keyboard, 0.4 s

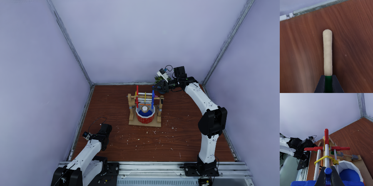R 76 577 514, -97 24 -5, 8 51 86, 10. L -327 858 263, -53 81 24, 35 -4 93, 14. Camera 895, -2 77 64, 100 3 0

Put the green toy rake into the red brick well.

R> x10 L> d1 r34 s4 k1 x14
